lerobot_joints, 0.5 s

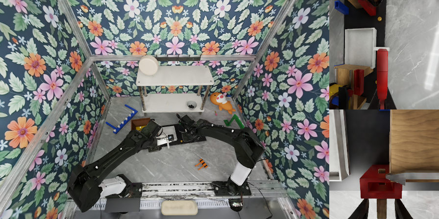R joints 41 102 69 -43 8 32, 299 -85 68, 25 4 -97, 13 -99 -1, 37. L joints -39 69 54 -47 5 43, 220 108 161, 31 -35 -88, -95 -16 -27, 8. Camera -125 84 908, 63 -1 -78, -2 -100 0
{"right_j1.pos": 40.6, "right_j2.pos": 102.3, "right_j3.pos": 68.9, "right_j4.pos": -43.0, "right_j5.pos": 7.9, "right_j6.pos": 32.1, "right_grip.pos": 39, "left_j1.pos": -39.2, "left_j2.pos": 69.2, "left_j3.pos": 54.4, "left_j4.pos": -46.8, "left_j5.pos": 5.2, "left_j6.pos": 43.2, "left_grip.pos": 8}

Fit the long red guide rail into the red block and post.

{"right_j1.pos": 40.6, "right_j2.pos": 102.3, "right_j3.pos": 68.8, "right_j4.pos": -43.0, "right_j5.pos": 7.7, "right_j6.pos": 32.0, "right_grip.pos": 0, "left_j1.pos": -39.2, "left_j2.pos": 69.2, "left_j3.pos": 54.4, "left_j4.pos": -46.8, "left_j5.pos": 5.2, "left_j6.pos": 43.2, "left_grip.pos": 0}
